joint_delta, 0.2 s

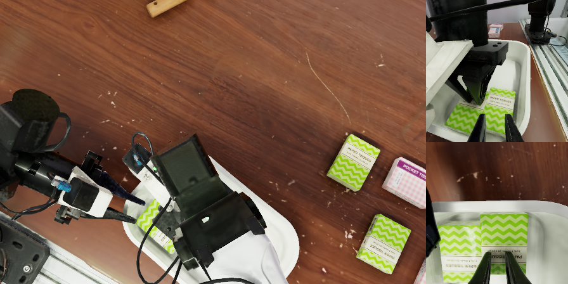R joints 59 110 74 -36 -7 -19, 193 62 44, 3 29 -96, 98 -19 -3, 15. L joints -12 64 6 11 66 49, 146 118 78, 8 -95 -31, -100 -7 -6, 20. Camera 161 -7 774, 18 10 -98, 49 -87 0

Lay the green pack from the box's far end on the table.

R502506489541511508499 L501500494477469505501
